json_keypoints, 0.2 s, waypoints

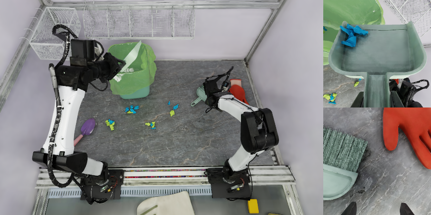R 377 -298 62, 43 -40 -81, -58 -81 10, 50. L 368 182 379, 64 -48 -60, 17 -67 72, 26. Camera -124 31 935, 48 -2 -88, -2 -100 1
{"right": {"points": [326.1, -249.2, 158.9, 397.7, -269.6, 58.6, 357.0, -325.9, 65.3]}, "left": {"points": [290.8, 239.4, 450.6, 371.8, 166.5, 395.4, 364.0, 197.1, 362.4]}}

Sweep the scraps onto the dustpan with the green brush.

{"right": {"points": [326.8, -269.4, 188.6, 413.5, -281.3, 99.5, 379.7, -342.0, 101.8]}, "left": {"points": [292.0, 240.0, 460.7, 372.9, 179.1, 395.5, 366.6, 190.4, 380.2]}}
